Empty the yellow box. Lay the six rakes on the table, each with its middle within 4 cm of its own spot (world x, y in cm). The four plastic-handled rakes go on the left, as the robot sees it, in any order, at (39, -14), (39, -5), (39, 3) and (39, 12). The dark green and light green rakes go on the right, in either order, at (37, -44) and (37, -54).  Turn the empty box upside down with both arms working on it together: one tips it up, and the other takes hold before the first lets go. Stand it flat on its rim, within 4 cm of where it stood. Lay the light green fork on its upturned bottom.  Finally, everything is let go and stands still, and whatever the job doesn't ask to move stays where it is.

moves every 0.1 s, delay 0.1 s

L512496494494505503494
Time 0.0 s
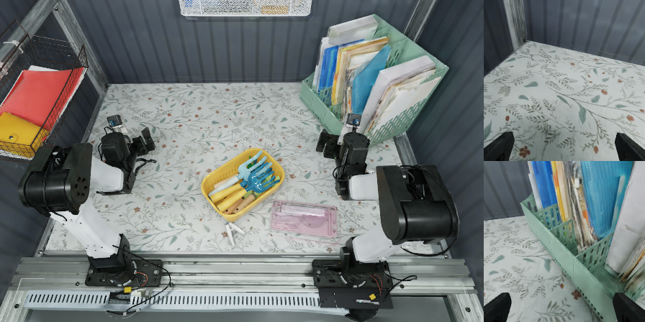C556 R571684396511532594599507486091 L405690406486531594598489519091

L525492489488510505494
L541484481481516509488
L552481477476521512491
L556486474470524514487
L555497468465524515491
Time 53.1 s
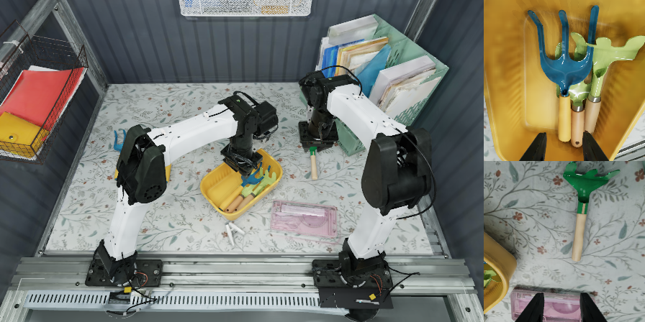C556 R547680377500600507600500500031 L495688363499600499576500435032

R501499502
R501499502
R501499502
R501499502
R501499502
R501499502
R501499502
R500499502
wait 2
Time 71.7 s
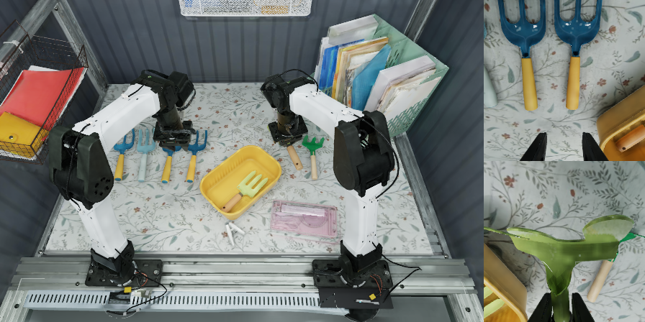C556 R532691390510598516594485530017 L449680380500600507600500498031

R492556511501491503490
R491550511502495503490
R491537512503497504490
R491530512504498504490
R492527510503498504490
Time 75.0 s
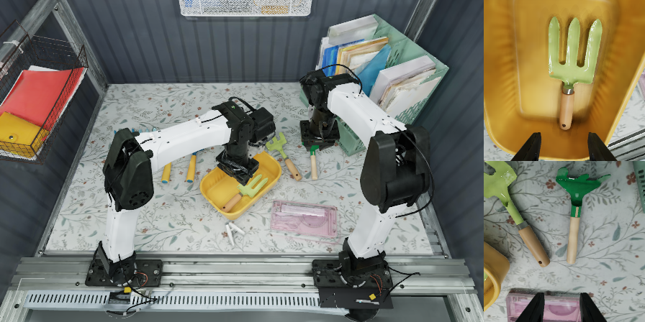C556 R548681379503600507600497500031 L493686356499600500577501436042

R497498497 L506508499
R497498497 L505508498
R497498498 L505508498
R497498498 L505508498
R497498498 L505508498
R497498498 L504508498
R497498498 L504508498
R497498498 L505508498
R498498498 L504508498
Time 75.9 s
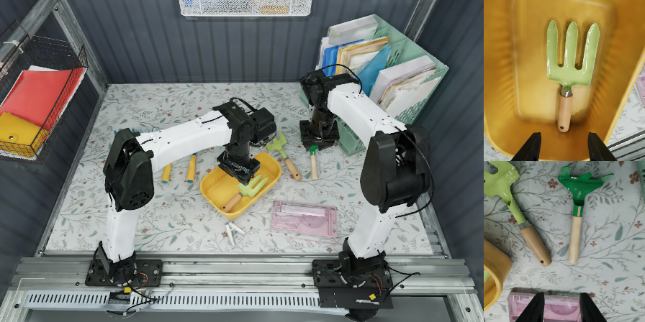C556 R548681379501600507600499499031 L494686356500600501577500436042

R499498499 L504508498
L505508498
L504508498
L504508498
L504508498
L504508498
L504508498
L504507498
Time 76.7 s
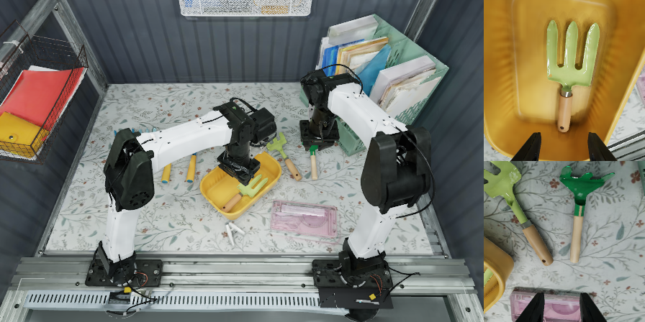C556 R548680378501600508600500499031 L494687356499600500577501436042

L504504498
L504500499
L503498500
L503498500
L503498500
L503498500
L499512496503502497500
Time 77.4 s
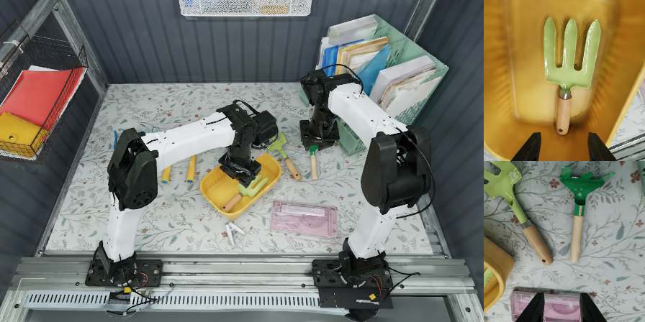C556 R548680378501600507600500499031 L494688356498600499577501436042

L495526491505504495500
L492536488507506494500
L497531493509506491500
L507522503510505489500
L511518509509504491500
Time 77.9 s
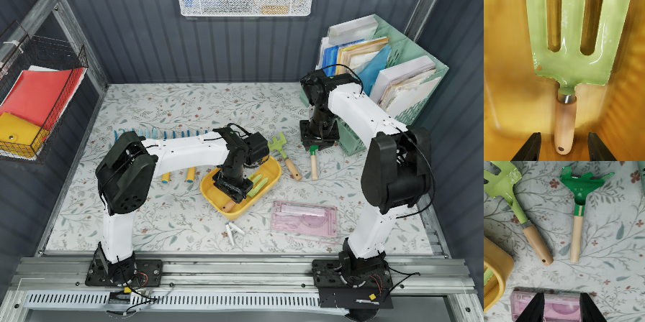C556 R548680378501600507600500499031 L488704350499600500575500434042

L512514510508503493500
L509513508506503495500
L504514505504503498500
L502515503503503499500
L500517502502502500500
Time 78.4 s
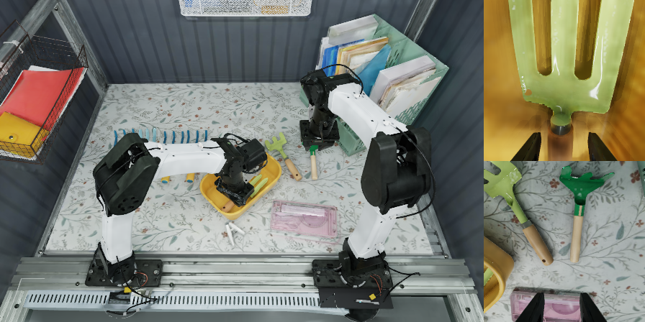C556 R548680378501600507600500499031 L492709352507600505574498433042

L498519501
L498514500
L497512500
L497512500501502502460
L497512500501502502460
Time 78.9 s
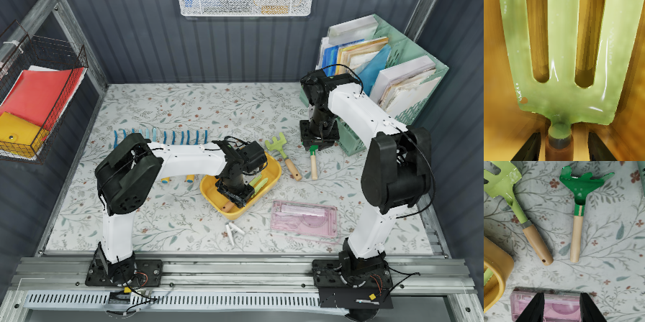C556 R548680378501600507600500499031 L492711352507600506574499433031

L496512498500502502479
L496512498500502502480
L496512498500502502480
L495500498500502502490
L494490498500502502490
L494474498500502502490
L494459498
L496440499
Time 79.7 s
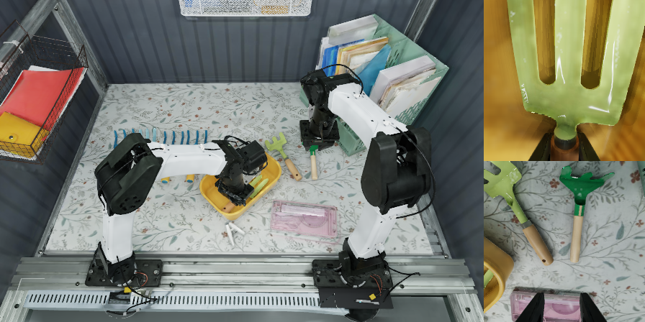C556 R548680378501600507600500499031 L491708352505600505574499433021

L496428500
L495431499
L491440496
L488463493499502504490
L487479492499502504490
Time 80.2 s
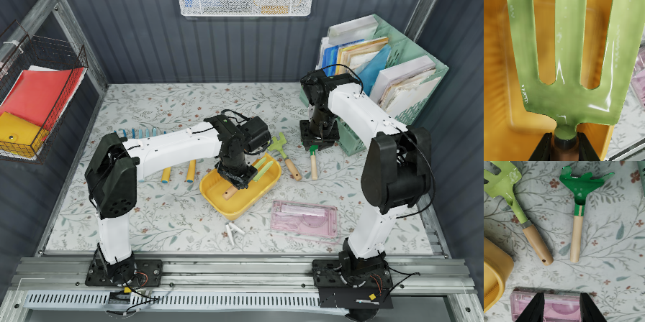C556 R548680378501600507600500499031 L494686354508599507574499433021

L489489493499502503490
L492490496
L495490498
L496490499
L497489499
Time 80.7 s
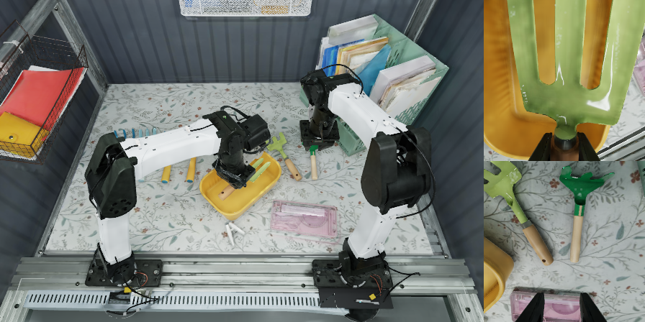C556 R548680378501600507600500499031 L492686353505600505574499433021

L497489499
L497489500
L497489500502502499490
L497489500502502499490
L497489500502502499490
L497489500502502499490
L497489500502502499490
L498490500
L499492501
L499495501
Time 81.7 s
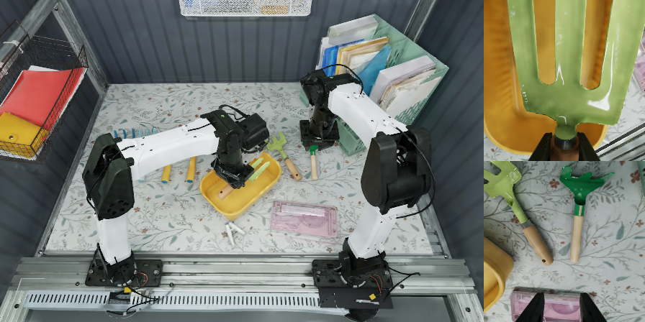C556 R548680378501600507600500499031 L491684352505600505573499432021

L500498502
L500498502
L500498502
L500498502
L500498502
L500498502
L500498502
L501498501
L485499497
L469500492
L444503485501501500490
L429505483
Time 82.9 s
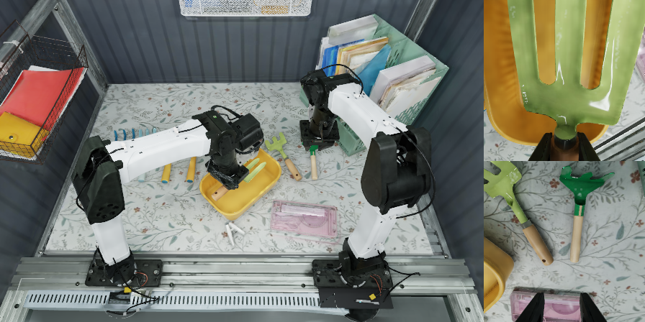C556 R548680378501600507600500499031 L483683349506600506573500431021

L423507483501502500490
L424508482500504500490
L425509481500505500490
L424511479499506500490
L424512477498507500490
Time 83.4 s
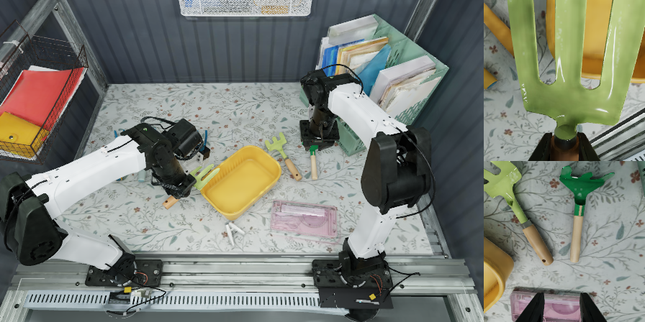C556 R548680378501600507600500499031 L449682344507599510574502433021

L424514474496508501490
L441529476495509501490
L459543478494511500490
L483556484494512499490
L497560495497510497490
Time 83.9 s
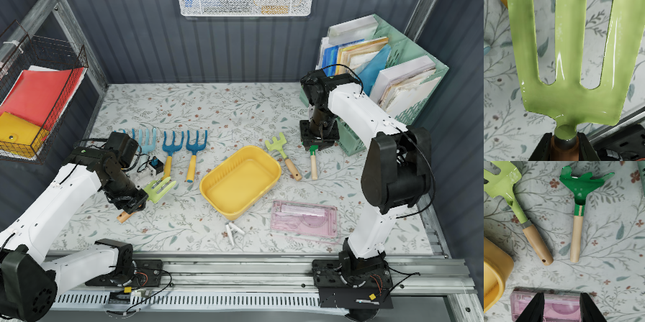C556 R548680378501600507600500499031 L422692335503600506574502432021

L505551504500507496490
L507543509502504495490
L507533510503502496490
L506529508503501496490
L506520505502500496490
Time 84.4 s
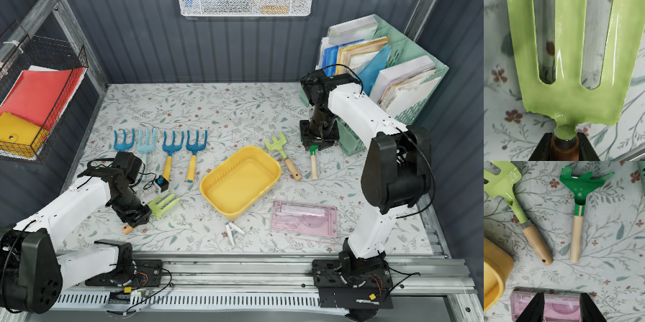C556 R548680378501600507600500499031 L422707335504600506569502428021

L505513503500500496490
L505509501500500496516
L505508498498500496516
L505508496498500497514
L505508495497499497500
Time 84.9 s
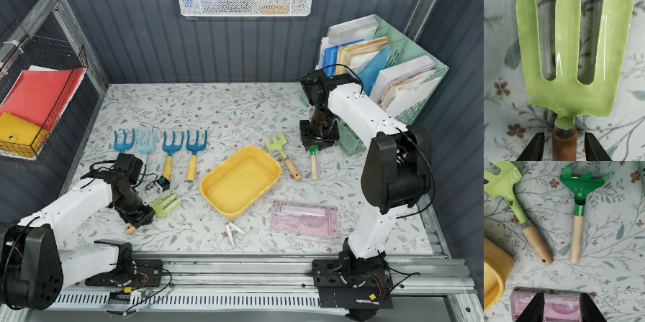C556 R548680378501600507600500499031 L422709337505599509569503428036

L504508495497499497500
L504508495497499497500
L504494494497500497500
L503481493497499497500
L501459491497499497500
L500445490496499497500
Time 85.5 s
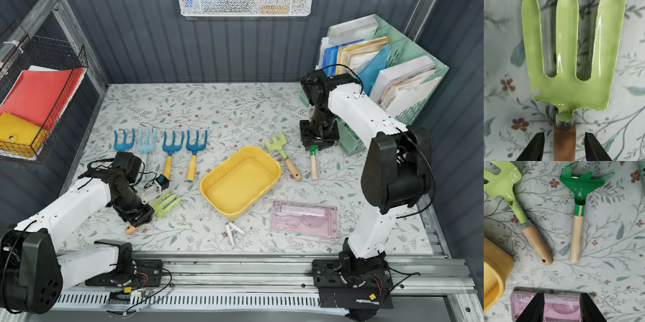C556 R548680378501600507600500499031 L422704338505599511569504428036

L509443493492500497500
L519448495488500497500
L538466509485500497500
L552483521483499496500
L561494532483497496500
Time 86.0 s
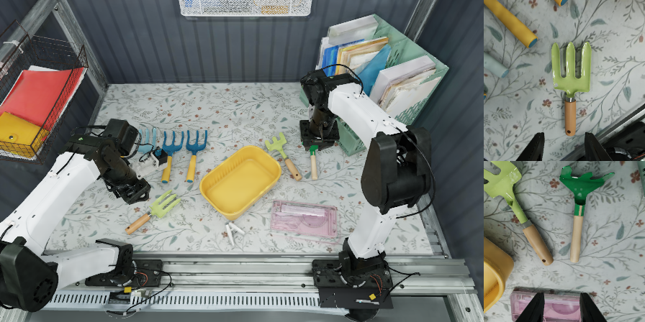C556 R548680378501600507600500499031 L429680344507599511566504425036

L563496539485495496500
L564493542488494496500
L565493542488494496500
L564495540487495497500
L563497538486496498500
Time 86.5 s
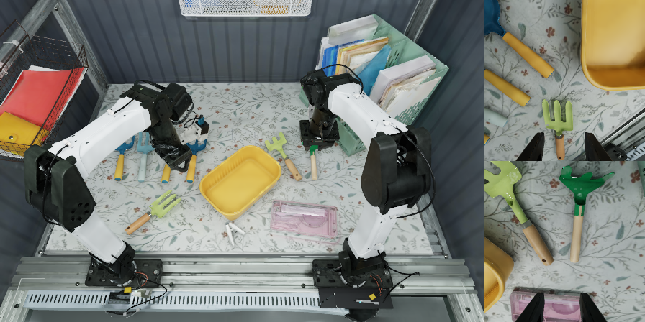C556 R548680378501600507600500499031 L455675364509600499565494424036

L555506530486496498500
L547515522486496499500
L535526511487497501500
L529531508488497501500
L518527500490497501500
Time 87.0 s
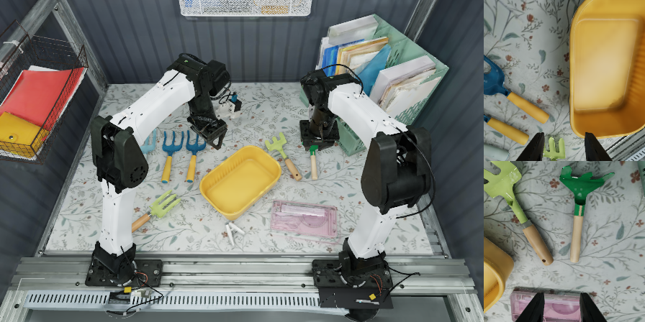C556 R548680378501600507600500499031 L477676380511599493565487425036

L510520496491497501500
L505514494493498500500
L505512494494498500500
L505513494494498500500
L505513494494498500500
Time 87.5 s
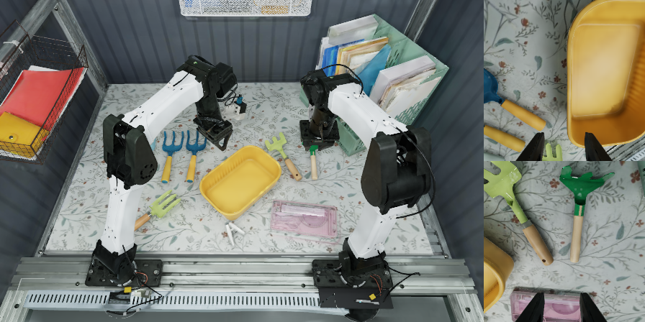C556 R548680378501600507600500499031 L478678381511599491566486426036

L505513494494498500500
L505513494494498500500
L505513494494499500500
L505513494494499500500
L505513494494499500500
L505513494494499500500
L505513494494499500500
L504513495494499500500
L503512496495499501500
L501507497497499501500
L500503497
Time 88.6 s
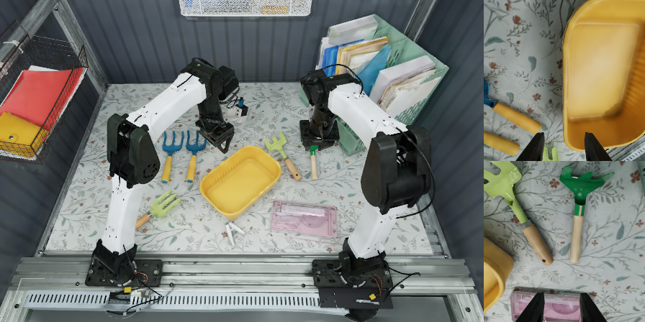C556 R548680378501600507600500499031 L480681380511599487567484427036

L500502498
L500502498
L499502498
L499502498
L500502498
L500502498
L500502498
L499502498
L501517496
L502532495
L504542494
L508538500503500497500
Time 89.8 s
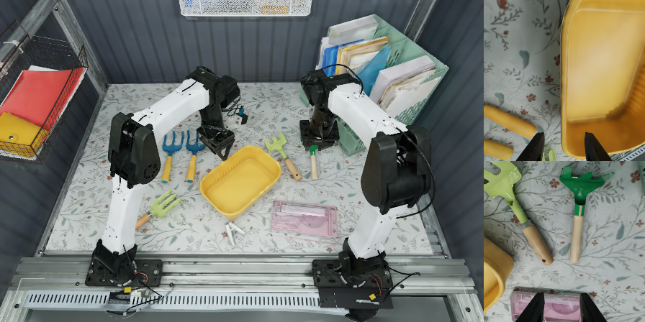C556 R548680378500600507600500499031 L478691376506598481567482429036

L511529505506500495500
L512522508507500494500
L511518508507499495500
L510516507507499495500
L508509506506499496500
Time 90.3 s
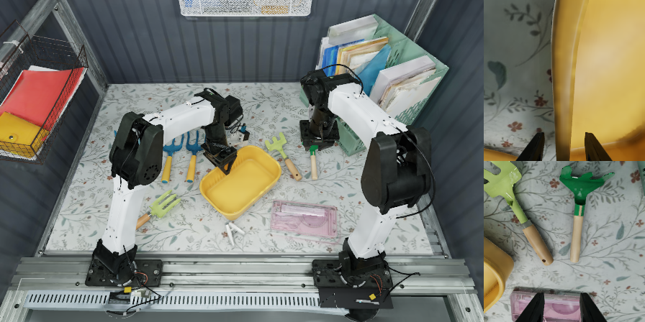C556 R548680378500600507600500499031 L480703374507598481567482428036

L506502506505500497500
L505495507505500497464
L504494506504500497464
L503494505503500498486
L502494504503500498500
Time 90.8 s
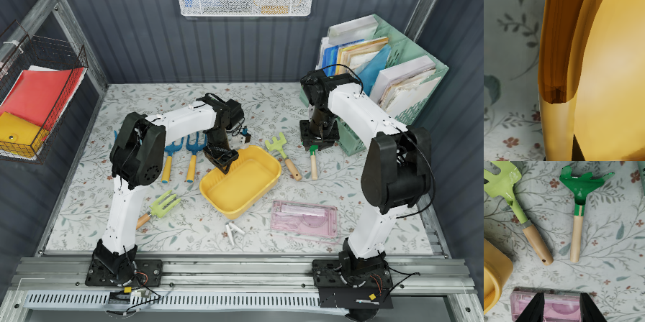C556 R548680378500600507600500499031 L481706375508598484567482428003

L502494503502500498500
L502494503502500498500
R494494493506497503507 L501482504502500498498
R488489485511493506507 L500471505502500498498
R480479476520488511514 L500461505507499492498
R473469477527485516510 L499456505511498485498
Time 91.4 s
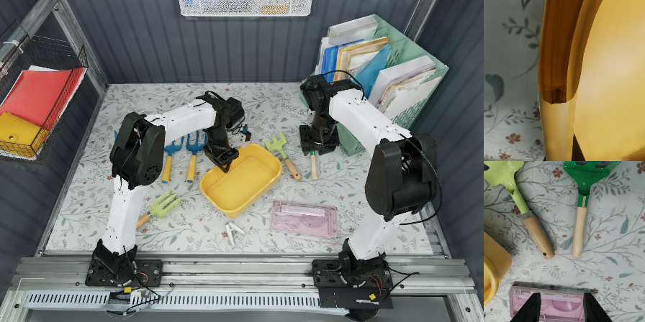C556 R546679371497599512600502504042 L482702376509598485567483428003

R469465478531483519515 L498453502515498478498
R467466481531482519510 L501448507519497471498
R465467482531482519516 L505450513522497467498
R464467482531481519511 L509454516524498466498
R464465481531482520515 L512460517525499465498
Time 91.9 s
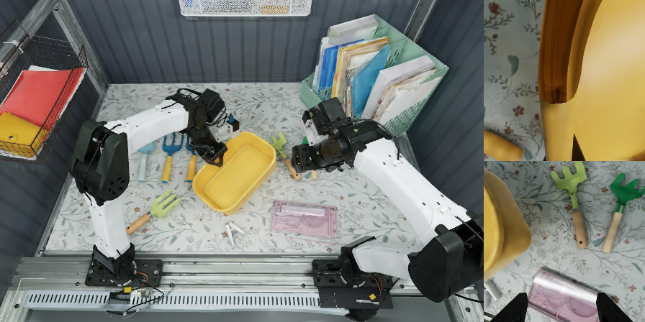C556 R535668357471586543594517530066 L478689373534594500566476429003

R464462481532482520510 L514462519526499464498
R464460481532482520515 L515464521527499463498
R464458480532483521510 L516463523529499463498
R464466488532484521511 L517462524530498462498
R464473495533485521506 L517461525531498462498
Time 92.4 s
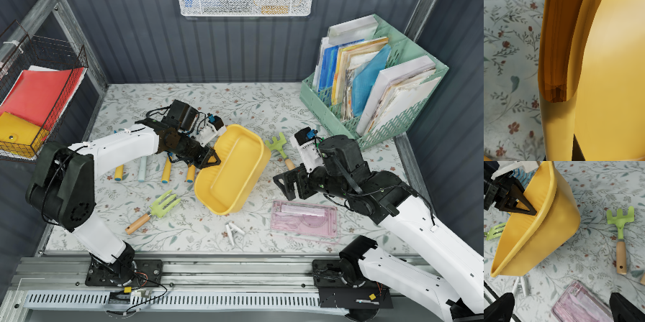C556 R522659343440557556577521561087 L478688373564575519560468426003

R469482508530488519500 L517459526532498461498
R471486515528490518500 L516457527533498461498
R478478515523494515500 L516453526535498460498
R485470511518496513500 L515451525536498460498
R490465509514498511500 L513452523534498463498
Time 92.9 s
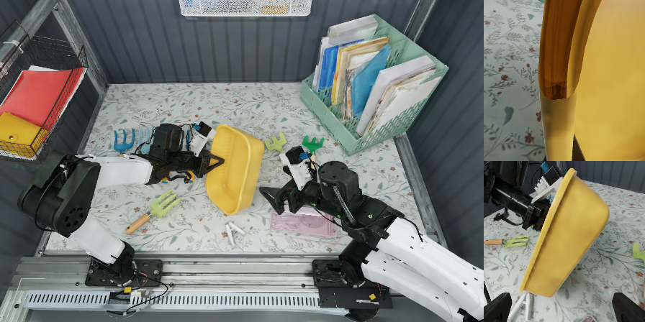C556 R515664344428538558567515573090 L481689376582546534553463423003

R493472507510499509500 L509451519533497465498
R495479506508499506500 L505449515529498471498
R496482505506500505500 L502448511526498477498
R497484505506500505500 L500449507522499483498
R497485505505500504500 L499454505519499488498
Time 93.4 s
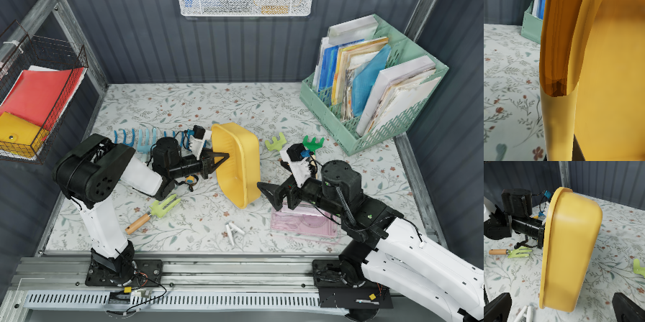C556 R513660345426531559565514575090 L485686381589516543546463419003

R497485505505500504500 L498464503515500492498
R497485505505500504500 L497472502512500494498
R497485505505500504500 L497475502510500495498
R497485505505500504500 L497476502510499495498
R497485505505500504500 L497476503510499495498
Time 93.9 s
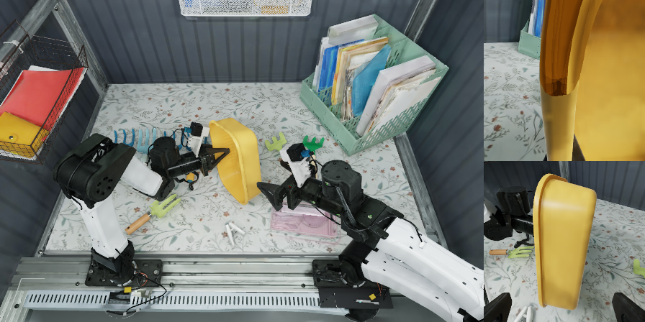C556 R513660345426531559565514575090 L485683381590512543544465417003

R497485505505500504500 L497476503510499495498
R498486504505500504500 L497477503510499495498
R498488503504500503500 L496477503510499495498
R499491502503500503500 L496477503510499495498
R499493501 L497477503509499495498
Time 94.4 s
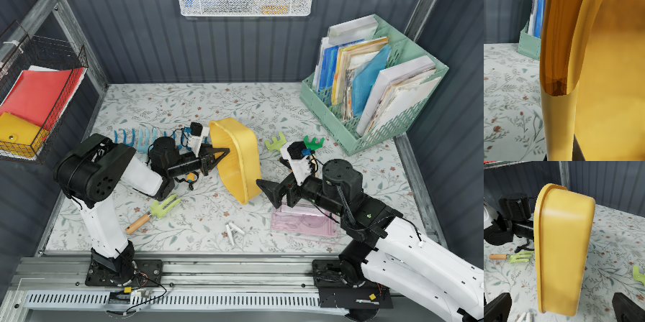C556 R513657346425527560565513575090 L485682381590511543544466417003

R500495501 L496478503509499496498
R500496501 L496478503509499496498
R500497501 L496478503509499496498
R500497500 L496478503509498496498
R500498500 L496478503509498496498
R500498500 L497479503509499496498
R500498500 L497479503509499496498
R500498500 L497479502509499496498
R500498500 L497479502509499496498
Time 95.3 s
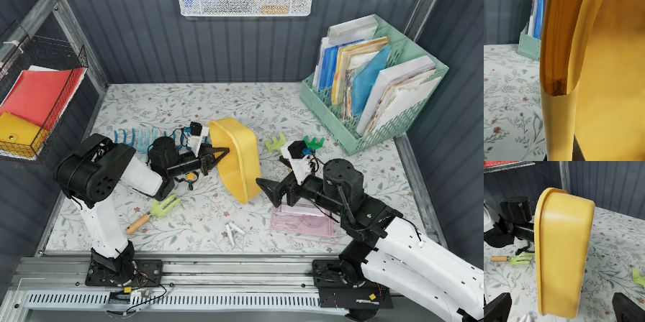C556 R513656346424526560564513575090 L485682381590511543544466417003

R500498500 L497480502509499496498
L497480502508499496498
L497481502508499496498
L497481502508499496498
L497481502508499496498
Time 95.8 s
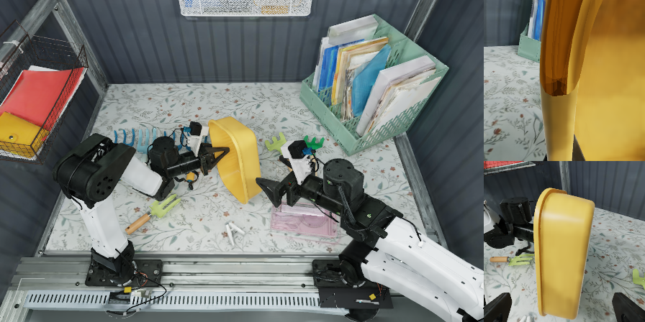C556 R513656346424525560564513575090 L485681381590510543543466417003

L497482502508499496498
L497482502508499497498
L497483502507499497498
L497483502507499497498
L497483502507499497498
R489503503498501500500 L497483502507499497498
R479505506496502500500 L497483502507499497498
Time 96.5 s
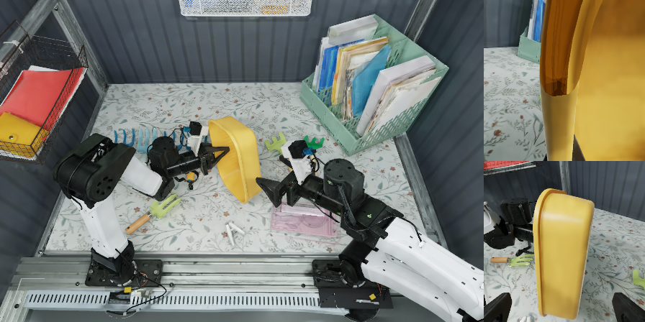C556 R512656346424525560564513575090 L485681381590509543543466416003

R473507510495503500500 L498484501507499497498
R476504516496505501500 L498485500506499497498
R486491515499506504500 L499490500504500498498
R493483511502505506500 L499494500
R497479507503503506500 L499496500
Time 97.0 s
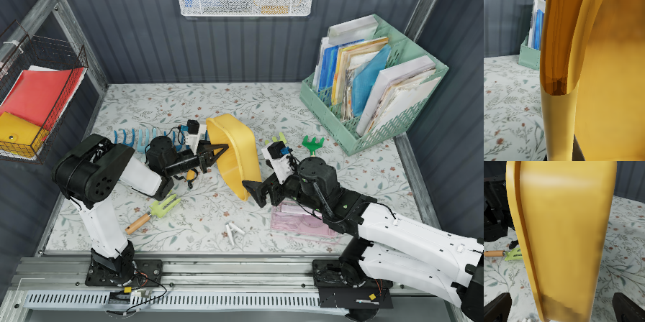C556 R504664349427534559566515574090 L485678382590505544543470415003

R498482505502502505500 L500496500
R498486503501502504500 L500496500
R499488503501501503500 L500496500
R499489503501502503500 L500496500
R499490502 L500496500
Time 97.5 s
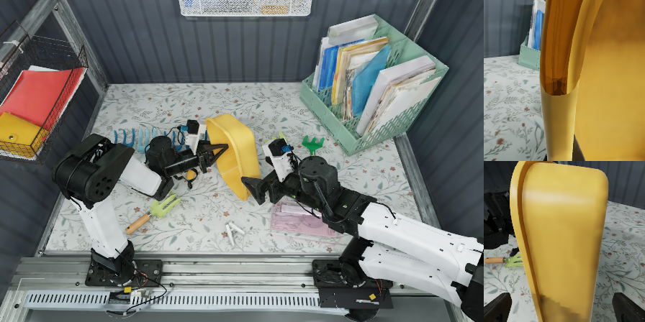C556 R504662350426531560566515573090 L485678382590505544543470415003

R499490502 L500496500
R499490502 L500496500
R499491502 L500497500
R499491502 L500498500
R499491502
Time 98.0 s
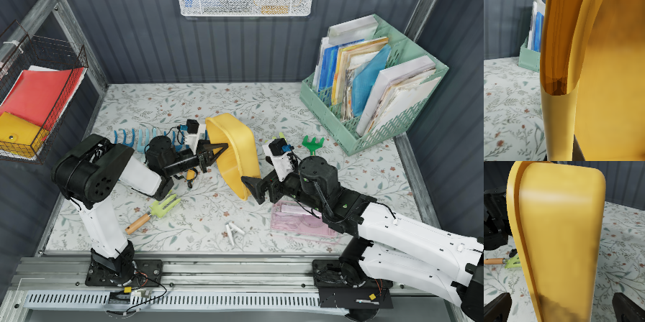C556 R504661350427531560567515573090 L485677382590504544543470415003

R499491502
R499491502
R499491502
R499494501
R500498500
hold
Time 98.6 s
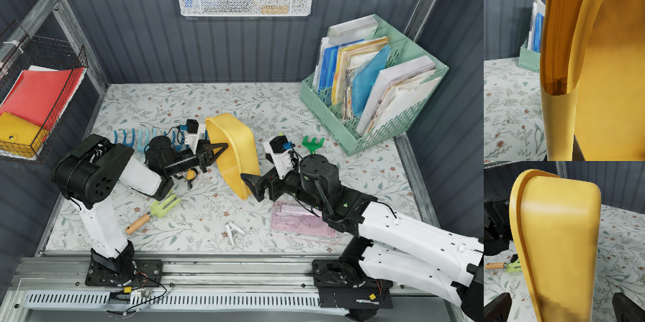C556 R504659351427529561567516572090 L485677382590504544543470415003

hold
R495495501503499498500
R490490503507499496500
R485491508507500496500
R485497514506500496500
R488504517504501496500
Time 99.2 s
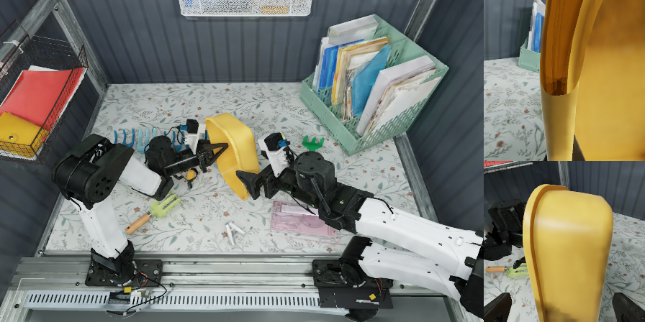C556 R500657352427528562567513573090 L485677382590504544543470415003

R489505517503500497500
R491502516503500499500
R491501515503500500500
R494499510503499500500
R496498505503498500500
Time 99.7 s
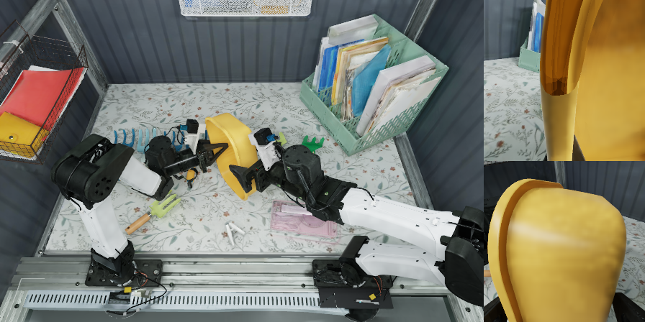C556 R496659358428529563568511572090 L485677382590504544543470415003

R498497502502498500460
R498499501502498499460
R499500501501498499460
R499500501501498499460
R499500501501498499460
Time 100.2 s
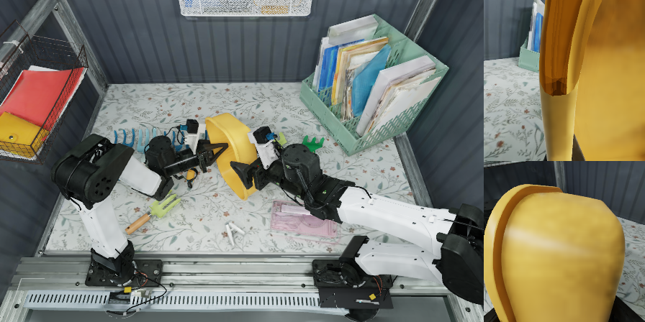C556 R496658358428528564568510572075 L485677382590504544543470415003

hold
hold
hold
hold
hold
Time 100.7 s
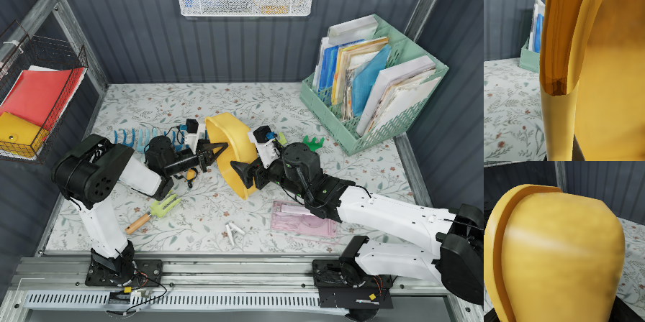C556 R496658359428528563568510573075 L484677382589504545544470415003

hold
hold
R499501499
R499501499
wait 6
L500501499500500500534
L500501499500500500534
L500501500500500500522
L499501502
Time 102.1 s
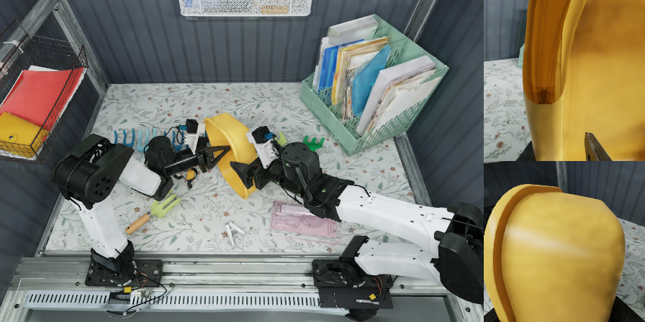C556 R496659359428529563567508574075 L485676381590503543542470414036

L499501502
L499501502
L486501496
L473500489
L457495481
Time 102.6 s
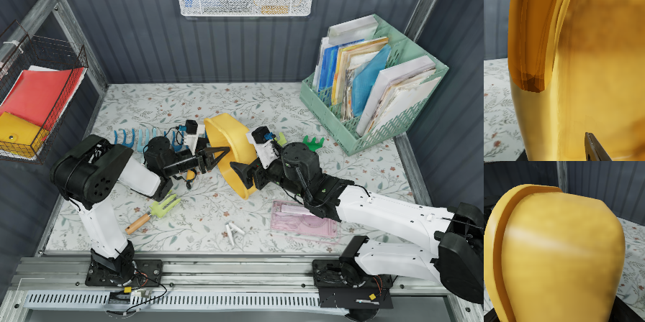C556 R496659359427529562566508574075 L482676379591504542541469414036

R501498501 L448488477
R500500501504500495490 L454488475497499508500
R498502500508498489490 L462494475491500516500
R496503500514496481490 L473506476483501526500
R494502500518495475490 L476523478474500533500
